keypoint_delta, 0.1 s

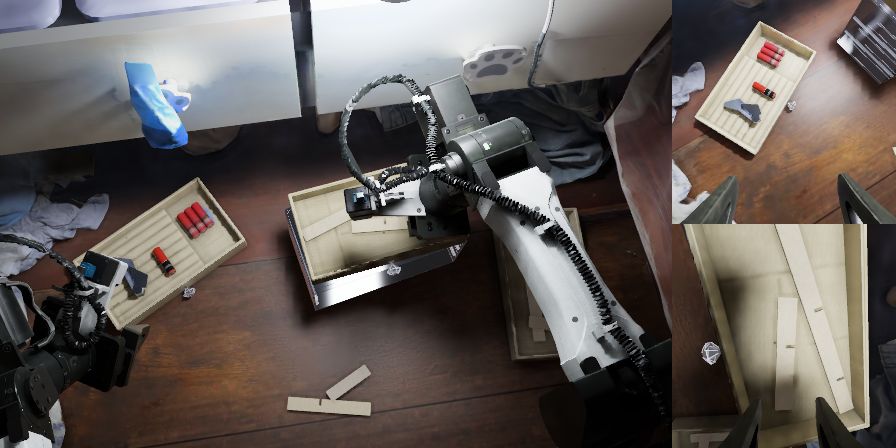R 101 793 289, -25 96 10, -12 -13 98, 40. L -268 776 140, 21 83 52, 93 0 -37, 70. Camera 967, 0 95 32, 100 0 0

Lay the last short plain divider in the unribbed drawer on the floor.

R487468458508502496502500505 L500500500505500499496500502
